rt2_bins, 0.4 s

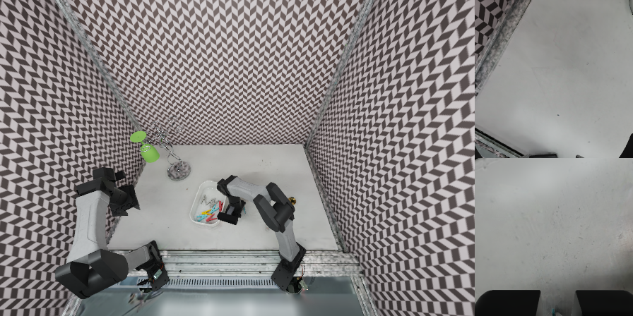R 240 -88 17, -26 -8 -96, 35 92 -17, 2. L 175 388 177, 26 15 -96, 50 -87 0, 49. Camera -113 -88 881, 64 2 -77, 0 -100 -2

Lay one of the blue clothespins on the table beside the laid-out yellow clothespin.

0 128 128 125 130 126 128 255 128 128 128 128 128 128 88
